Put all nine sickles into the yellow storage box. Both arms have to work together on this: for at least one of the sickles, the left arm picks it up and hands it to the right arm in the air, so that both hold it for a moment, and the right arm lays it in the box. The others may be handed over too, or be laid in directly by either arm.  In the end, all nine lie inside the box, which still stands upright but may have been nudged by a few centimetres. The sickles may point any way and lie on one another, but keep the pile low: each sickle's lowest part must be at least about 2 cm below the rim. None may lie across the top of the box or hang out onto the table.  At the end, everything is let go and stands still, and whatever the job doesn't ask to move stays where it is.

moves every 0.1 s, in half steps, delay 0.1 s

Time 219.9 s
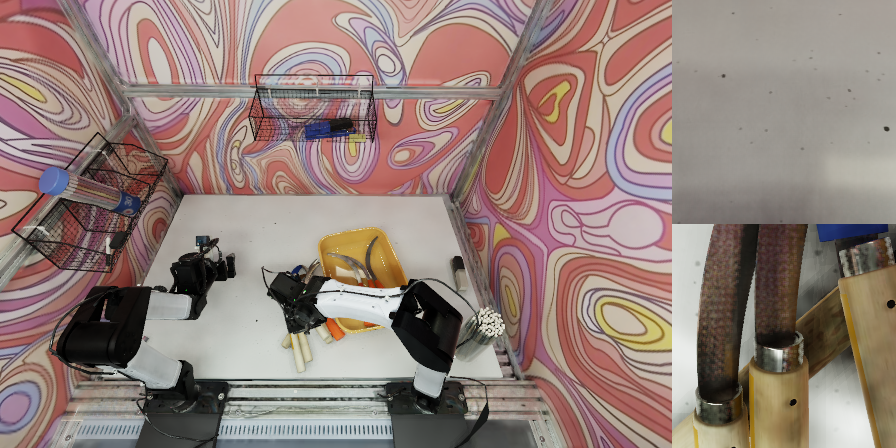C551 R473706326480597514592514536027 L403705382496545589600501504094

R502512499
R502512499
R502510499
R500504500
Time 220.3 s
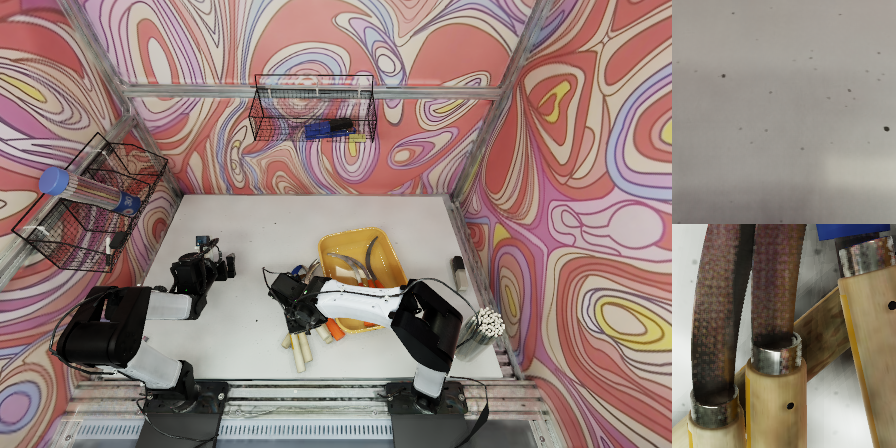C551 R473707326480597513592514536027 L403705382496545589600501504094

hold
hold
hold
hold
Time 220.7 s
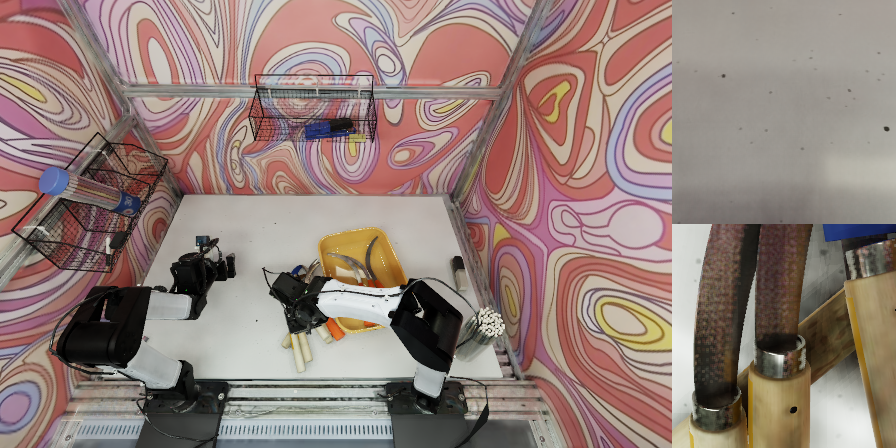C551 R473708326479597512592515537027 L403705382496545589600501504094

hold
R499508502
R499516502
R497526503
R495532505
R492522506
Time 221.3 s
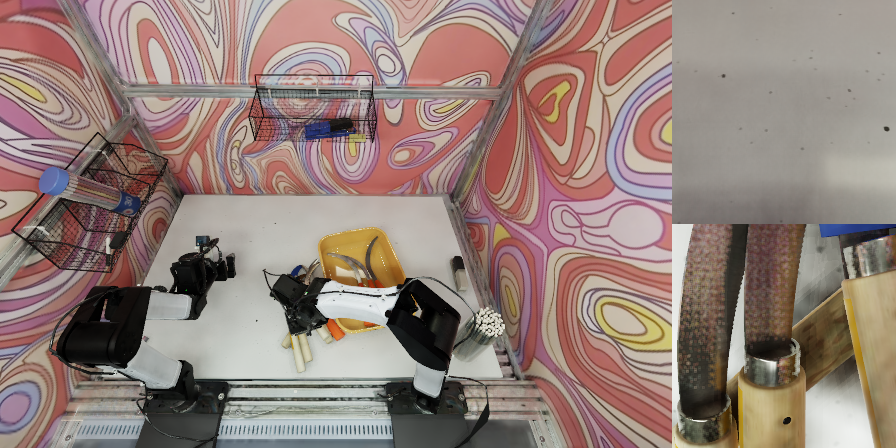C551 R473710326480597512592515537027 L403705382496545589600501504094

R490520506
R490514508
R490516506
R493518504
